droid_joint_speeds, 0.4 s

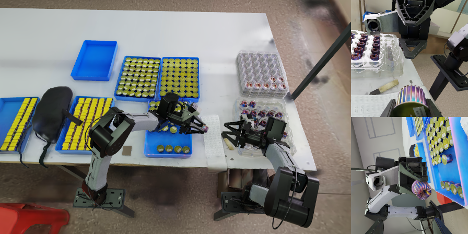R joints -16 71 29 -10 -80 49, 257 -212 152, 37 92 -13, -21 -5 -98, 54. L joints -40 122 71 28 67 9, 277 -120 117, -32 -94 -15, -94 28 21, 34. Camera -136 -14 913, 51 1 -86, 3 -100 0

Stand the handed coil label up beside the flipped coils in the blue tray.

[-0.16, 0.32, 0.44, -1.52, -0.06, -1.40, 0.41, 0.08, -0.47, -0.07, -1.37, -0.45, 0.77, 0.76]
